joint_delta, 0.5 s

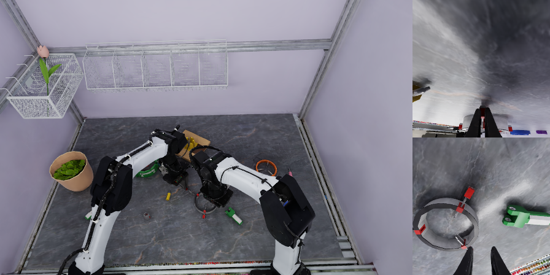R joints 39 105 77 -65 0 76, 248 -102 63, -5 -2 -100, -61 -79 5, 22. L joints -31 137 112 -72 24 -80, 341 23 20, -29 -31 -90, 77 -63 -3, 7. Camera -106 -60 888, 63 -1 -78, -2 -100 -1

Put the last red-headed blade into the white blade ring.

R504490500513499518501 L502497502505511498493
